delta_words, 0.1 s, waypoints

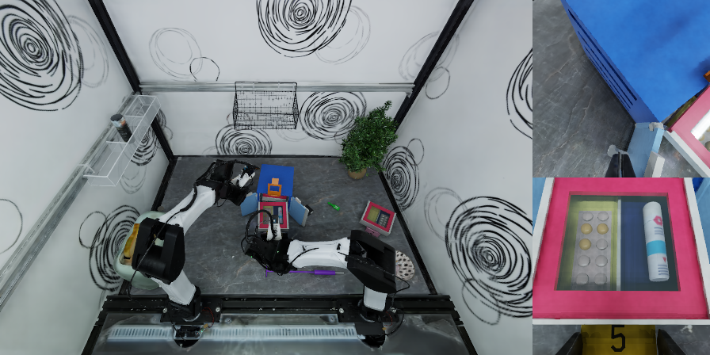R 33 815 376, 1 64 77, 100 -1 0, 56. L -82 739 530, 41 80 44, 75 -1 -67, 0. Camera 888, 0 77 64, 100 -1 0

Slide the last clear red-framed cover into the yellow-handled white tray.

R right 10 down 4 away 2 cw 1 tipright 1 close 15 L right 0 tipaway 0
